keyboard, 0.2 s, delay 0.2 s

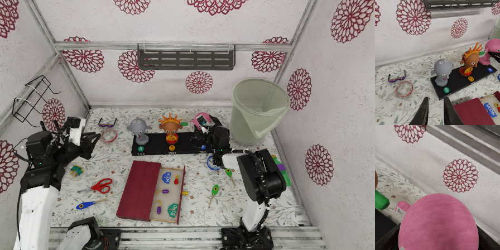R 85 709 611, -35 12 93, 82 -44 37, 83. L -347 580 428, 37 34 87, 92 -1 -39, 18. Camera 887, 1 77 64, 100 -1 0

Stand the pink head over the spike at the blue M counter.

R> s1 x12
